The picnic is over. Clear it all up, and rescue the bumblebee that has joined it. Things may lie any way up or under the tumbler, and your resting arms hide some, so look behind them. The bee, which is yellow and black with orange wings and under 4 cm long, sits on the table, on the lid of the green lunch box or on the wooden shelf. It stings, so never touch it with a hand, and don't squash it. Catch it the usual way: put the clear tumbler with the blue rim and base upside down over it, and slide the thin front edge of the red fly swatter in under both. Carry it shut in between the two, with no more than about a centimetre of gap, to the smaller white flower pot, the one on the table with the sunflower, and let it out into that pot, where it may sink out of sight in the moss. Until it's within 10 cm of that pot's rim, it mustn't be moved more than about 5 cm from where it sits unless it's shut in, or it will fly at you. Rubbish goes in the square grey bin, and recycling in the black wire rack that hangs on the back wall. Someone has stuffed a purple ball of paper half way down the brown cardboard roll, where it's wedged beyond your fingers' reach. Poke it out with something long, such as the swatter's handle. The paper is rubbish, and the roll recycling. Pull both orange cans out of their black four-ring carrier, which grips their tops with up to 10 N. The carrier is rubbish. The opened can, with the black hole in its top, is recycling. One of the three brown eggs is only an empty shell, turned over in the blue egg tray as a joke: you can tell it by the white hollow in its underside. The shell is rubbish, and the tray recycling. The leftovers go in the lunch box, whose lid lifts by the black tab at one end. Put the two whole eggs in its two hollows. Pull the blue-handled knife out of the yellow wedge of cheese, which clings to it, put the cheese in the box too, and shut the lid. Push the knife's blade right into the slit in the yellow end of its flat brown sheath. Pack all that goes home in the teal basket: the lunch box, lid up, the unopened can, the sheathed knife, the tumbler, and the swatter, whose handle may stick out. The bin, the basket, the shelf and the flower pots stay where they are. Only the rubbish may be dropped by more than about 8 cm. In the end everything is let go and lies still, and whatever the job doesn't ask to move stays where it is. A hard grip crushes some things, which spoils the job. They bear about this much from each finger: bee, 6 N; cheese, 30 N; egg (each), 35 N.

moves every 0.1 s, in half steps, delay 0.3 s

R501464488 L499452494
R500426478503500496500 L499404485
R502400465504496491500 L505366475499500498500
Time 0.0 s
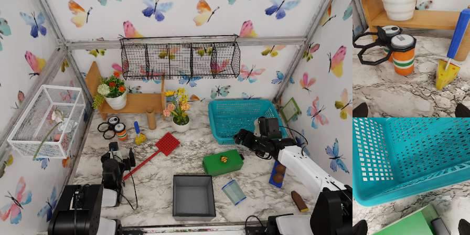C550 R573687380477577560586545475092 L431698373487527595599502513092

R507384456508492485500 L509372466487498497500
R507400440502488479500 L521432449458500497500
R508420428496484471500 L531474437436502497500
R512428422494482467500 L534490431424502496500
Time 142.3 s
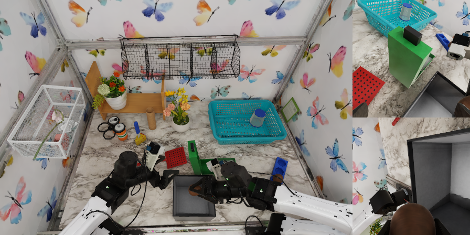C550 R513683322417554516552584488041 L492671342578536551561475425091

R497514511504508500500
R498514510504508500500
R498514510504506500500
R499514512504506498500
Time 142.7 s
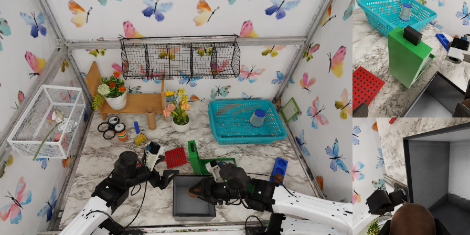C550 R512685321417554516553584488041 L492671342578536551561475425091

R498510510504506498500
R499506507
hold
hold
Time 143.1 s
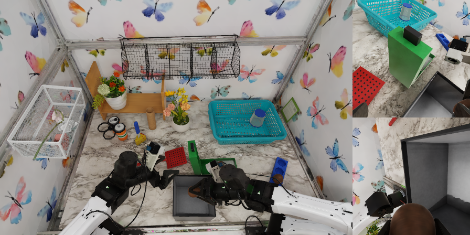C550 R512686322418554518553584488041 L492671342578536551561475425091

hold
hold
hold
R499500498500498500525
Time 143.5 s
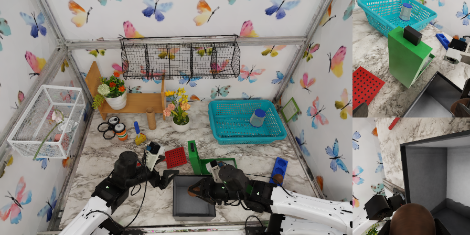C550 R512686323418554520553584489041 L492671342578536551561475425091

R501500497500500500525
R499500498500500500515
hold
hold
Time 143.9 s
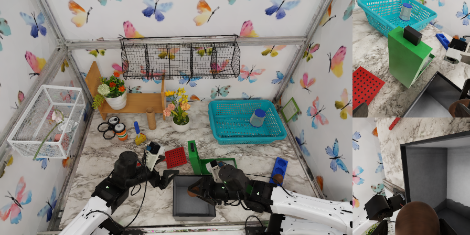C550 R512686323418554520553584489058 L492671342578536551561475425091

hold
R536472495
R569444489
R593452497495504494500
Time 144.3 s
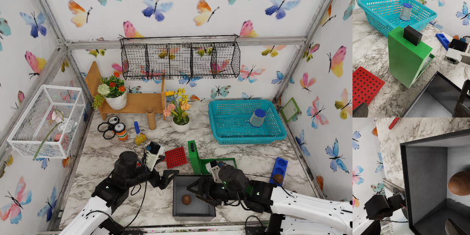C550 R512686322418554520553584489066 L492671342578536551561475425091

R599476505490506485500
R595510505484504472500
R569522494484500474500
R568520492483498475500
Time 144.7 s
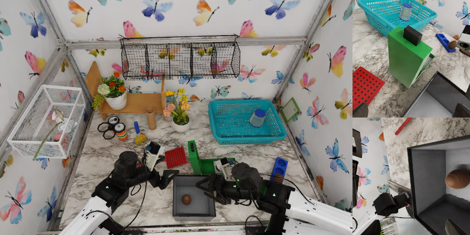C550 R522679323418552524550586487066 L492671342578536551561475425091

R572514496483500475500
R586506510484506474500
R563502499488500481500
R564508494485498481500
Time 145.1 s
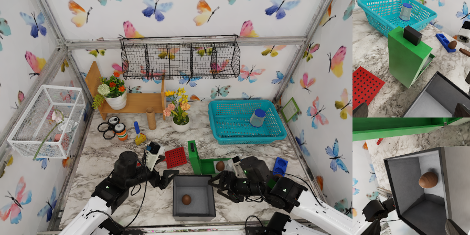C550 R535683327428565525560576475066 L492671342578536551561475425091

R569510494483498480500
R583510504481504476500
R559506497486498482500
R559506492486496482500
